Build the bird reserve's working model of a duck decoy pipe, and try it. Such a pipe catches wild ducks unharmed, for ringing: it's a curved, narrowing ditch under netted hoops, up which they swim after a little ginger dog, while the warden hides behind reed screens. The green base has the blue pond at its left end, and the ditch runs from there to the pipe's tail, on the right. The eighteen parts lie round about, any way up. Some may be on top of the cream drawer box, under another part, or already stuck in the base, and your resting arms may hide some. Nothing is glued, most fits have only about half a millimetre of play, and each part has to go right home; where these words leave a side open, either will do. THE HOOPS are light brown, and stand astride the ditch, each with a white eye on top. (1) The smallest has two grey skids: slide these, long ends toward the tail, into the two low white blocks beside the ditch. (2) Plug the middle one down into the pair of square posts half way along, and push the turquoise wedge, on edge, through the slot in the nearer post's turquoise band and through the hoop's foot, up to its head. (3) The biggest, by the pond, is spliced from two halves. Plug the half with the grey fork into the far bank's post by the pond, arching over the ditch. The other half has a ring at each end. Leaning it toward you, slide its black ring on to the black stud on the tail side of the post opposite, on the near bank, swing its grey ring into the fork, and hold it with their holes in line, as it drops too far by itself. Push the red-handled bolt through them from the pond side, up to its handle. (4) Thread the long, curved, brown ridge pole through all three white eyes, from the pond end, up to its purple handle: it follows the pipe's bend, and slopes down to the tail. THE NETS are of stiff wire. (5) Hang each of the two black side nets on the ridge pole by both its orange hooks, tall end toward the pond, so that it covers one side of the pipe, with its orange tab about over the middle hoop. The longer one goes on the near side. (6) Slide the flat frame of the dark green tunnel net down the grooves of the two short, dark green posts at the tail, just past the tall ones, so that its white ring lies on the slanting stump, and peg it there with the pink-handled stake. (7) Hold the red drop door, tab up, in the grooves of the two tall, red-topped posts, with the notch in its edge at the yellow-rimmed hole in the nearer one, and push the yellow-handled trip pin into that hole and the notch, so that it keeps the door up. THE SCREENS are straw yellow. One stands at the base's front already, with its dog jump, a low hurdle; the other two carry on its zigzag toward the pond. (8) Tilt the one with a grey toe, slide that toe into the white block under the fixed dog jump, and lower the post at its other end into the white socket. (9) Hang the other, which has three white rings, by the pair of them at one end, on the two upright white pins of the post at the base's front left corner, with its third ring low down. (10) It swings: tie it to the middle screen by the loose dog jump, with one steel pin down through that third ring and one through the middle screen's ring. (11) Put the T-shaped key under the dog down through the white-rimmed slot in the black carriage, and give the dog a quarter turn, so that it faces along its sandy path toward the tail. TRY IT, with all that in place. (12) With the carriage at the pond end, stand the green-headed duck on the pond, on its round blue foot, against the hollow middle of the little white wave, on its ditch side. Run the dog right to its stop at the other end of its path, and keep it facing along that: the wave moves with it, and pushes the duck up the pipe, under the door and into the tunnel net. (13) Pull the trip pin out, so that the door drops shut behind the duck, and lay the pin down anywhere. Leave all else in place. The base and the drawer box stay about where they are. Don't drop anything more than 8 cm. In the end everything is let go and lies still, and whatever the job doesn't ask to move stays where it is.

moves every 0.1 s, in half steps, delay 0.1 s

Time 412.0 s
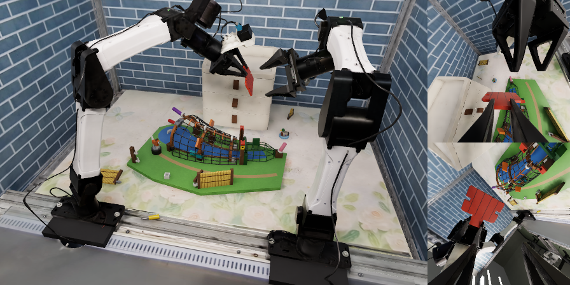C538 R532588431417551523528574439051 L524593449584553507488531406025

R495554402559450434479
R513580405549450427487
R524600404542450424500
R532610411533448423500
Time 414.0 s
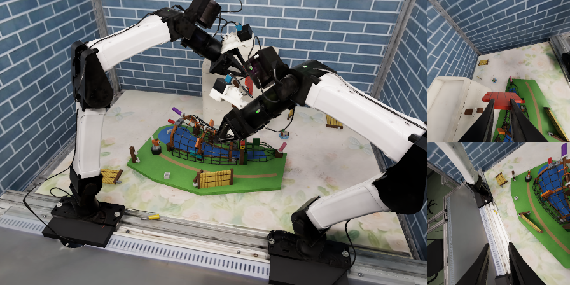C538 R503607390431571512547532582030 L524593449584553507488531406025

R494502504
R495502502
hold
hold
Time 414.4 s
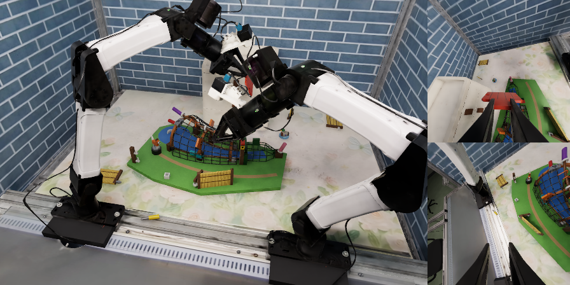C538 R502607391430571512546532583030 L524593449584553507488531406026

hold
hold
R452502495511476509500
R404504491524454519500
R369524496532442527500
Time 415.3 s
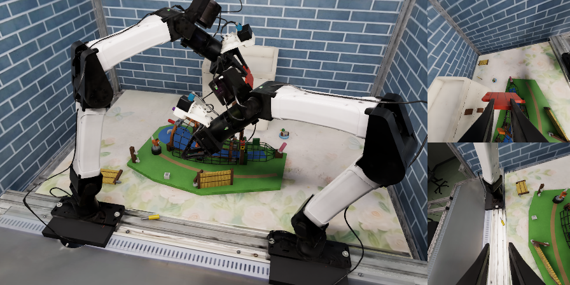C538 R478622390422562493508522597030 L524593449584553507488531406026

R407582519541458537500
R428596510536464533500
R444602504533466530500
R459588500528472525500
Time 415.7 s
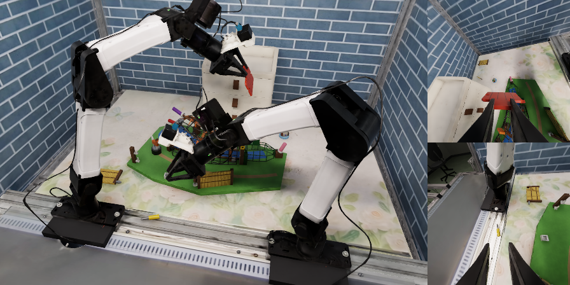C538 R470641391419557485490512599030 L524593449584553507488531406026

R468574497525476524500
R476554496523482523500
R479548493521484522500
R482548490516488518500
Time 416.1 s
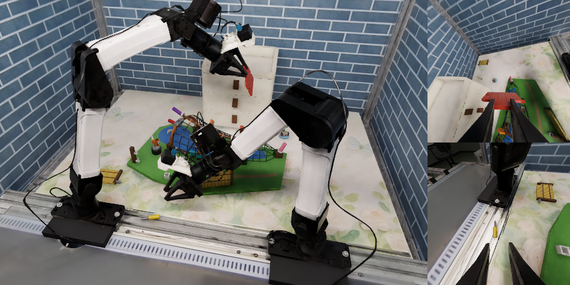C538 R467658390417552480478501598030 L524593449584553507488531406026

R482550490513490514500
R483548484508492508500
R482544481505492504500
R486524487503494503500 L496524500492496509490
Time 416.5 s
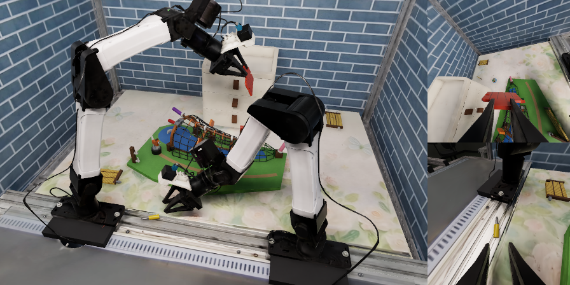C538 R465668387417551478473498596030 L524593449584553507488531406026

R491512496 L493550501482490521490
R495502502 L495584507471484536490
L502616512463478549490
R500504500 L504648511459476560490
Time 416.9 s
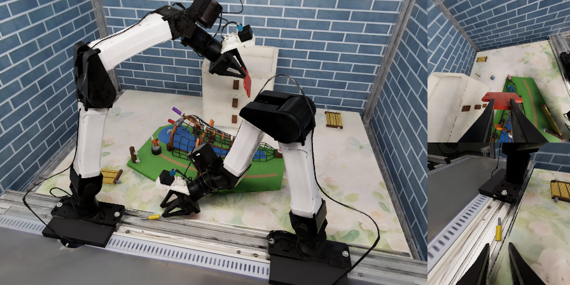C538 R464669386416550478472496596030 L524596450580560506490523403026

R500506500 L496668505455474568490
R500506500 L502658505465478555490
R501506498 L511638509476482540490
L503610503486488527490
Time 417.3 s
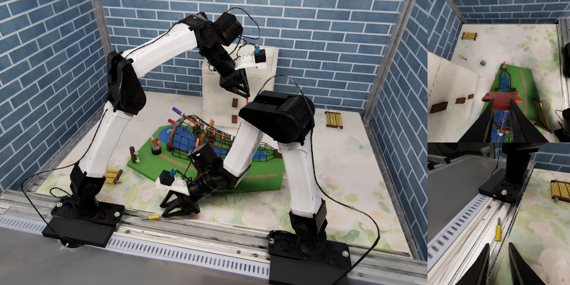C538 R464670386416550477472496596030 L527618452562579501496505400026

L498588499490492518490
L491574496492496514490
L488556493495496511490
L493522497
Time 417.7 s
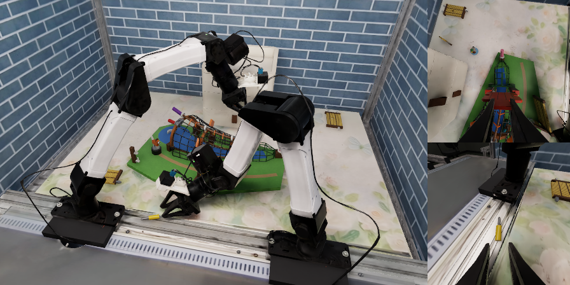C538 R464670386416550477472496596030 L526632451554584497497498400026

L496504498
L498490499
L497488497
L495490496
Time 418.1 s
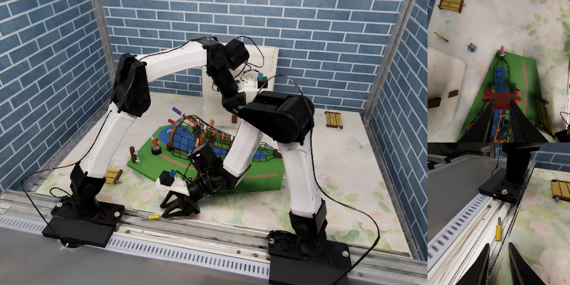C538 R464670386416550477472496596030 L526633452554584498498499400026

L495494496
L495496496
L497500497
L497502497
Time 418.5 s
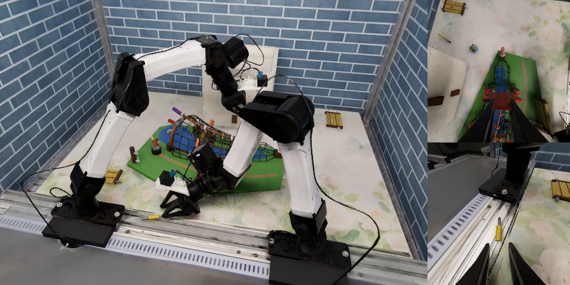C538 R464670386416550477472496596030 L526632451554584499499500400026

L498504499
hold
hold
hold
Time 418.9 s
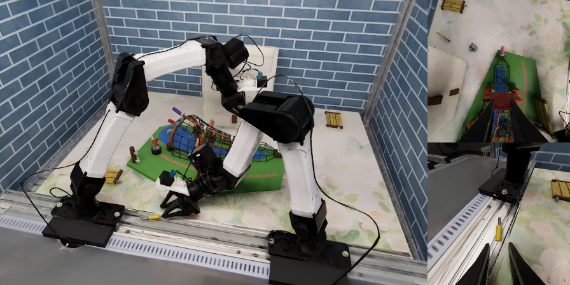C538 R464670386416550477472496596030 L526632451554584499499499400026

hold
L500500500
L500502500
L501506498
L501506498
L503506499
L504504502
L502504501
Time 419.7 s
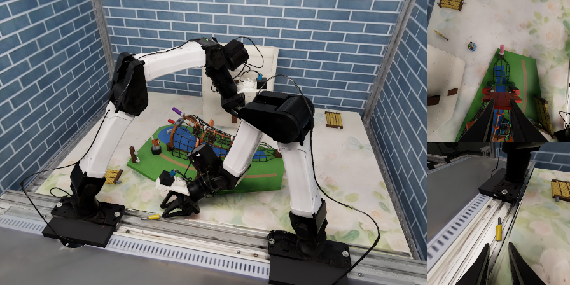C538 R464670386416550477472496596030 L526634451553585499499499400026

L502506501
L502506501
L502508501
L502508501
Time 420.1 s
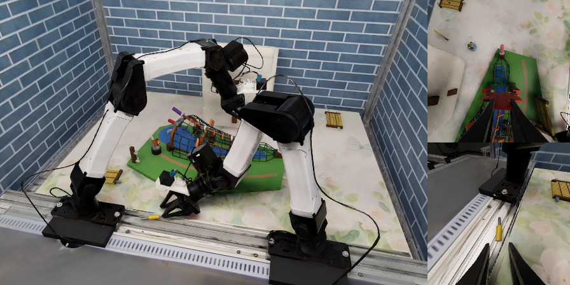C538 R464670386416550477472496596030 L525634451554584499499499400026

L502508501
L502508501
L502506501
L502508501
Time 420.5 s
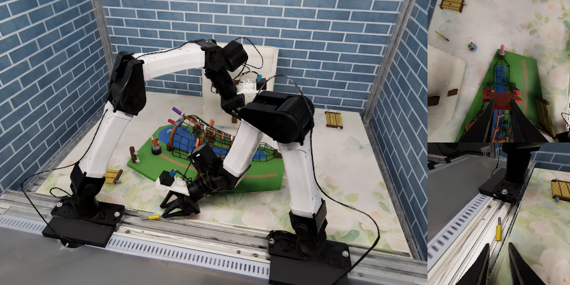C538 R464670386416550477472496596030 L526634451554584499499500400026

L500506500
L500506500
L500506500
L500506500
L501506498
L500506500
L500506500
L500504500
L500504500
L500504500
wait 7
L500506500
L500510500
L500510500
L500510500
L500510500
L500510500
L500508500
L499508497
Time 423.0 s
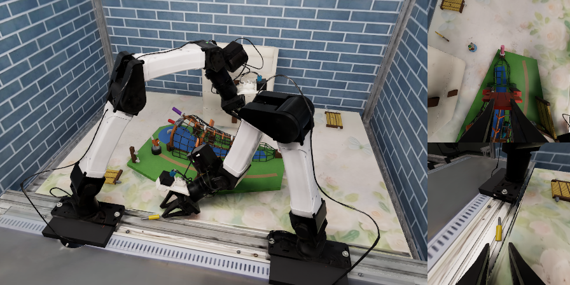C538 R464670386416550477472496596030 L526635451554584499499500400026

L498506499
L498504499
hold
hold
